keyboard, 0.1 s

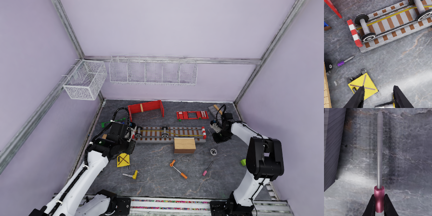R 372 831 416, -7 99 15, 95 2 30, 12. L -163 689 322, 19 87 46, 93 0 -37, 39. Camera 859, 1 77 64, 100 -1 0

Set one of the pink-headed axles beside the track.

R> r1 x12
